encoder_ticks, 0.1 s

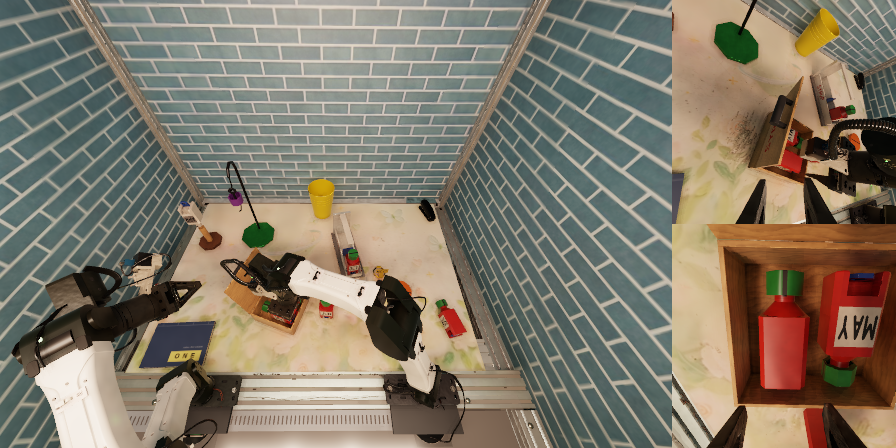R joints 62 118 102 -64 -1 -10, 202 81 104, 5 16 -99, 95 -32 0, 56. L joints 36 45 61 -78 49 9, 186 284 270, 70 -42 -57, -1 -81 58, 26. Camera -58 -60 801, 64 -1 -77, -1 -100 1
2756,3391,3204,1315,2033,1937,56,2463,2558,2743,1160,2606,2149,26

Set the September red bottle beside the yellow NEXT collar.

2766,3409,3150,1408,2040,1968,55,2463,2558,2743,1160,2606,2149,26
